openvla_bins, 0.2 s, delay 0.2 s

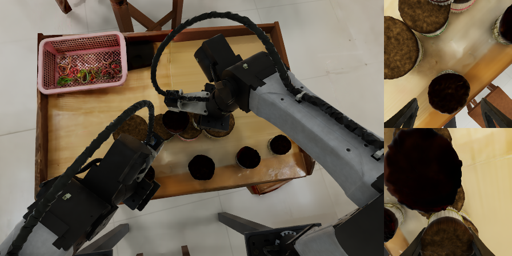R 30 -27 586, -28 23 93, 12 -95 27, 48. L -125 106 538, 11 0 99, 79 60 -9, 80. Camera 636, 10 -27 -96

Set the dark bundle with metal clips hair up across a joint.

128 128 128 128 128 128 72 127 129 128 126 127 127 223
